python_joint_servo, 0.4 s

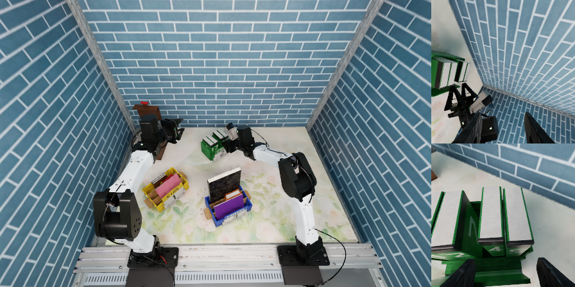R joints 26 128 92 1 -9 -5, 544 -19 116, 68 48 -55, 58 -82 0, 62. L joints -2 91 74 -2 30 -94, 478 206 309, 81 -53 -27, 34 4 94, 46. Camera -130 60 895, 65 -1 -76, -1 -100 1
right.servo_j([0.457, 2.230, 1.611, 0.020, -0.150, -0.083])
right.gripper.move(0.062)
left.servo_j([-0.036, 1.583, 1.296, -0.038, 0.523, -1.634])
left.gripper.move(0.046)

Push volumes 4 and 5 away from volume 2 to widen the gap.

right.servo_j([0.450, 2.183, 1.611, -0.013, -0.174, -0.108])
right.gripper.move(0.063)
